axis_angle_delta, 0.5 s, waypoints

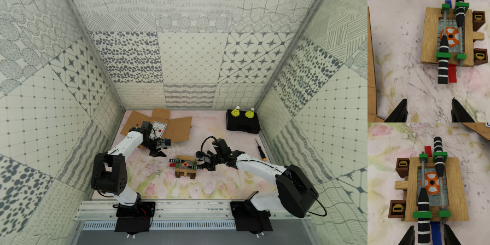R 220 -46 89, 8 72 -69, 100 -9 3, 33. L 284 165 113, -2 -63 -78, -100 4 -1, 49. Camera -94 53 859, 63 0 -77, 0 -100 0

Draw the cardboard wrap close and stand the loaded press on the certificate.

right position: 0.2 2.7 1.2; rotation: -0.88 0.47 0.04 4.9; gripper: 5.6
left position: 3.3 12.4 -1.7; rotation: 0.69 -0.71 0.10 43.3; gripper: 5.0
